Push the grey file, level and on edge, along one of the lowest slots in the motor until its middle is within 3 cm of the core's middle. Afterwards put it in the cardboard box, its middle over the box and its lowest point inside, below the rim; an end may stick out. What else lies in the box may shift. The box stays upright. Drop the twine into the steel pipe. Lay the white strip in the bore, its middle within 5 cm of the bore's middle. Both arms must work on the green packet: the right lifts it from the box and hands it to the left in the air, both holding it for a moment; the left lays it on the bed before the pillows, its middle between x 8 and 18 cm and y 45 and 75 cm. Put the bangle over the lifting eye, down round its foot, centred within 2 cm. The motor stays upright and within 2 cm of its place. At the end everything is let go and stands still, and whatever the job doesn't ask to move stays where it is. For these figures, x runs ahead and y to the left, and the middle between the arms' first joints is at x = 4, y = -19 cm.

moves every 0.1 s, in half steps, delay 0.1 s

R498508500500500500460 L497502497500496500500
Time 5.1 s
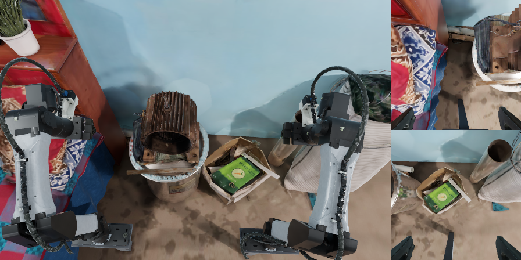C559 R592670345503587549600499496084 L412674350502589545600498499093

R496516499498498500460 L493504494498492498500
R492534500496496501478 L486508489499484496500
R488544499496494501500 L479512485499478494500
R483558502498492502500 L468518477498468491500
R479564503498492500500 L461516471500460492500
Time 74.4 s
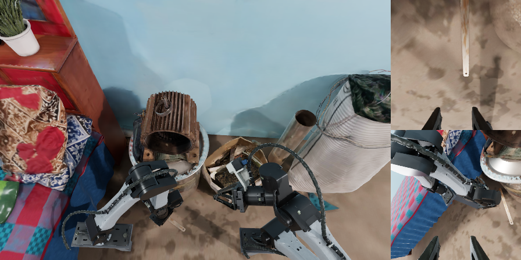C559 R524690301411543516544568558036 L474806307504600498560499580035

L497590516504494509500
L495592515504492509500
L491586512504492511500
L484578507501492513500
L479564503501494515500
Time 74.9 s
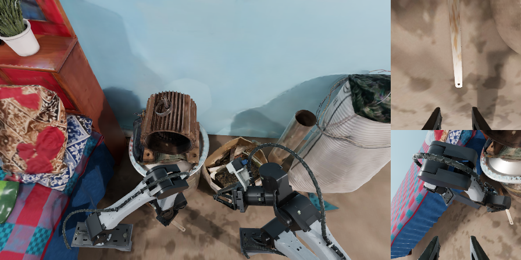C559 R524690301411543516544568558036 L479821309507600499560497580035

L471544502501494515500
L467538499501494515500
L466536497500494516500
L462540496500494516500
L462538496500494518500
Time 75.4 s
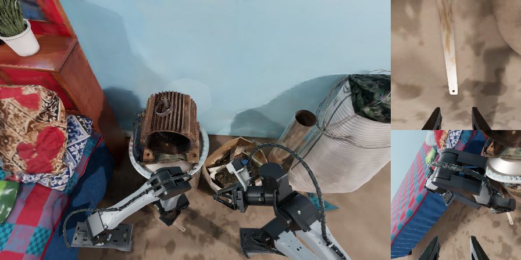C559 R524690301411543516544568558036 L481827311508600500559496580035

L462534496500494516500
L460532495500494518500
L459532493498494518500
L457532492498494518500
L455526492498494518500
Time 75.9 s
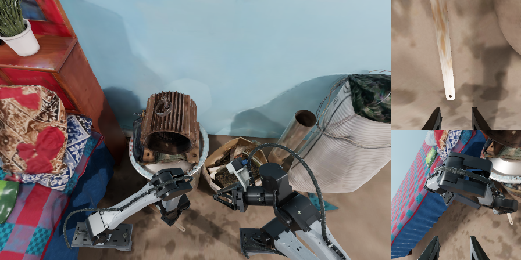C559 R524690301411543516544568558036 L483831312508600500559495581035

L451520489498494518500
L453516490498494518500
L453516490498494518500
L455516492498494518500
L453516490498494518500
L457514490498494516500
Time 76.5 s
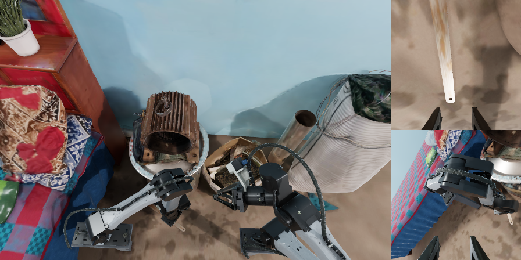C559 R524690301411543516544568558036 L481833311506600500558497581035

L468508495499496512500
L485502501501498506500
L495500503
hold
hold
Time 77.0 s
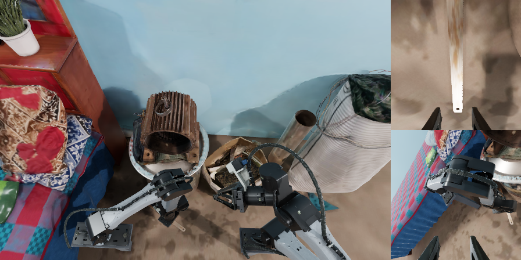C559 R524690301411543516544568558036 L477834311501600500557499582035

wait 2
L502508500
L502516500
L500534500
L498546500
L498536500
L500532502500498500500
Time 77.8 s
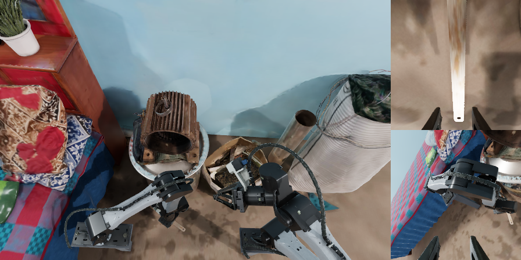C559 R524690301411543516544568558036 L477840311500600500557500582035

L503526503
L503530503
L500526500
L500520500
L498518500
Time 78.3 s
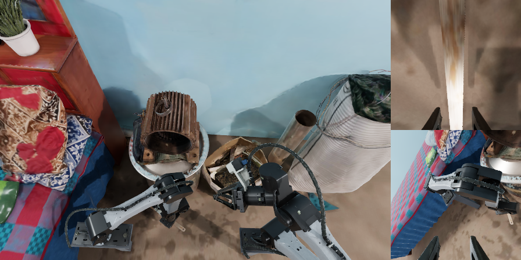C559 R524690301411543516544568558036 L478845311500600500556500583035

L498518500
L498516500
L498514500
L498512500
L498508500
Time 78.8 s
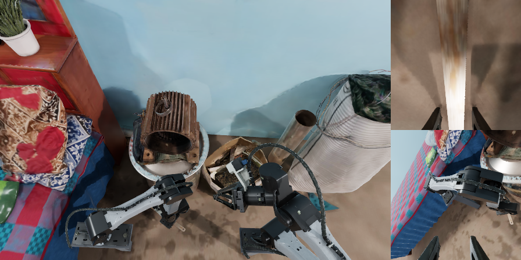C559 R524690301411543516544568558036 L478848312501600500556499583035

L498506500
L498502500
hold
L495502497
L497502497
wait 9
L498504500
L498506500
L497504497500500500473
L493504496500500500473
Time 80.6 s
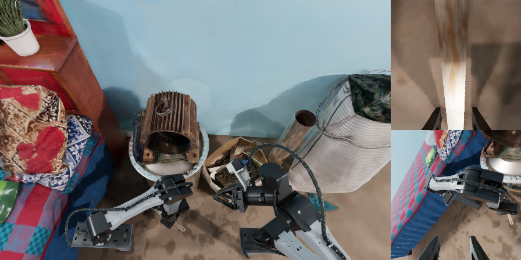C559 R524690301411543516544568558036 L478849312501600500556499583024

L491504494500500502486
L497500497498502500491
L497500497498502500491
L497500497498502500491
L497498497
L497496497
L495488495
L495480495
L495464495
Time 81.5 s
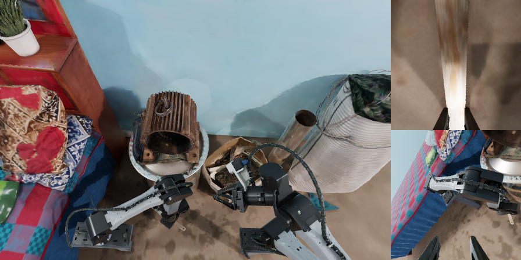C559 R524690301411543516544568558036 L475848310499600499556501583019

L506452501
L523436509504502493490
L541426519507502489490
L550440525507502487490
L548460525507502487490
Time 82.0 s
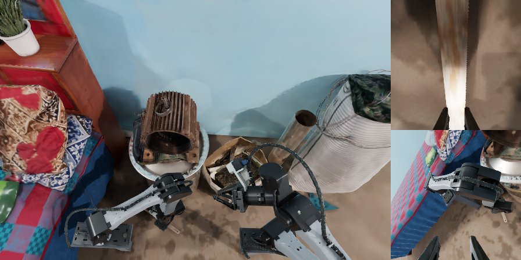C559 R524690301411543516544568558036 L471841308496600498556504583019

L540476521507502489490
L533480516504502491490
L531480515504502491490
L531480515504502491490
L530482513504502493490
L528486512504502493490
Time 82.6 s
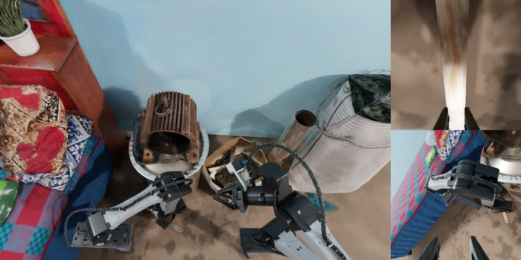C559 R524690301411543516544568558036 L474839310499600499556501583019

L517492508
L506498501
L497502497
L497502495
L497502495
L497502497
L497502497
L497502497
L497502497
L497502497
L497502497
L497494495
L495488495
R498498500498500500500 L495472495
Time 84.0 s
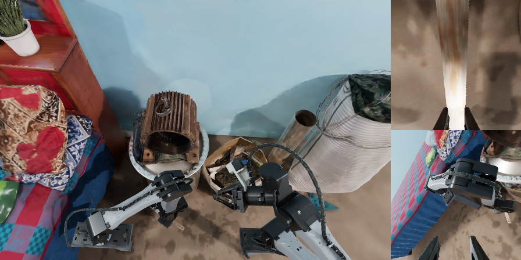C559 R524690301411543516544568558036 L474837310499600500556500583019

L502458498
R498498500497502497500 L510438502
R498498502497504497500 L512426503
R496498501495504497500 L506418499
R497496505495506495500 L503414497
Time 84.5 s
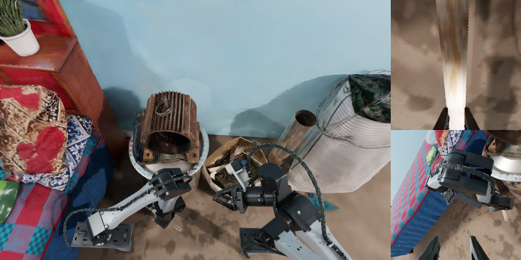C559 R524690300411544514543569557036 L473826308500600500557500583019

R498496508497508495500 L504436499500500498490
R498494508497508495500 L502434498
R499494506497508495500 L497428495
R498492508498508498500 L492434492
R498492508497508495500 L493428492
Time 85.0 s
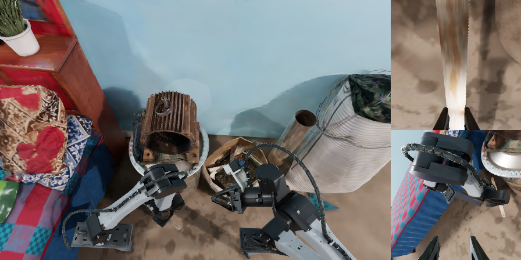C559 R523690300412546514545570555036 L472811308501600501557499582019

R498494508497510495500 L497426493
R498492508497508495500 L493432492498500502490
R498494508497510495500 L495426493
R496494507495512495500 L495424493
R496494507495510495500 L493428492
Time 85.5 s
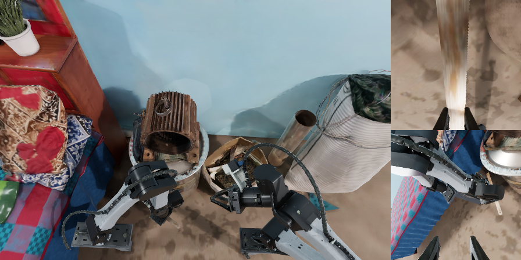C559 R522690299413548514548571552036 L473797307503600502558497582019

R496492509495512495500 L495424493
R497492512495512495500 L492422492497500505490
R496492507497512495500 L490426490496498507490
R496492507495512495500 L490420490496498507490
R494492507495514495500 L486418489494498509490
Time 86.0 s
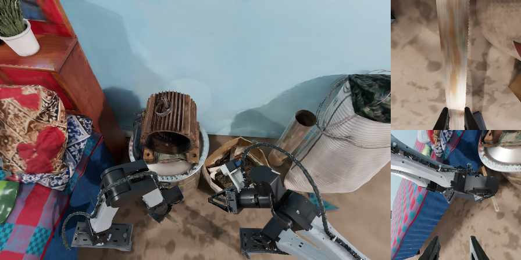C559 R520690298415550515551572548036 L474781307504600502558496581019

R496492509495514495500 L486424491494498509490
R496494509495514495500 L489420493494498507490
R495494511495516495500 L491416494496498507490
R493492511495516495500 L493420494496498507490
R492492510495516495500 L495416495497498505490
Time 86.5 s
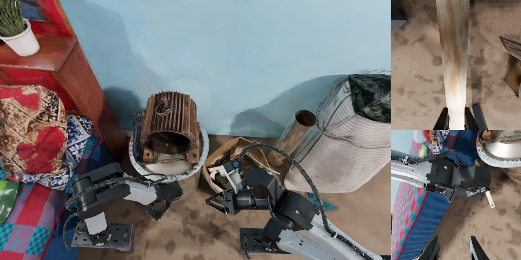C559 R519690297417553515554572543036 L474766307503600502559497581019

R493490511495518495500 L493414494496496507490
R493490511495516497500 L493418494496496507490
R493488511495518497500 L495412495497496503490
R493490513495518497500 L497410495498498502490
R492490510497516495500 L495418495
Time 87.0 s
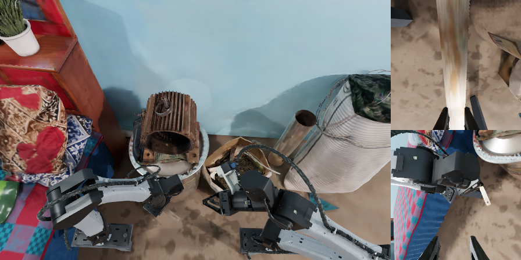C559 R516689296419556516558573536036 L474750307503600502558497581019

R491490512497518495500 L501414494497498497490
R492490510497520497500 L503412495497498493490
R493490513497518497500 L503422495498498491490
R493490513497520497500 L509416496499500485490
R489486514497522497500 L511412496498500481490
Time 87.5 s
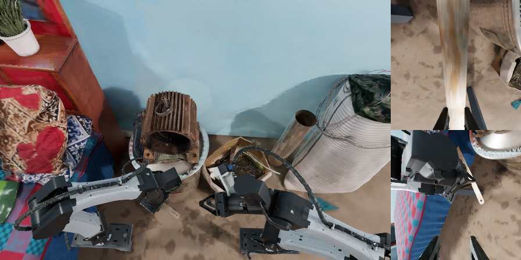C559 R514689295421559518562573529036 L476734306510600502558493581019

R492488510498518500500 L513426499498500483490
R491488512498520500500 L518424502501502476490
R491488514496522499500 L520424502500504471490
R483486511497522497500 L523418505502506464490
R483486511497524497500 L531414507504506456490
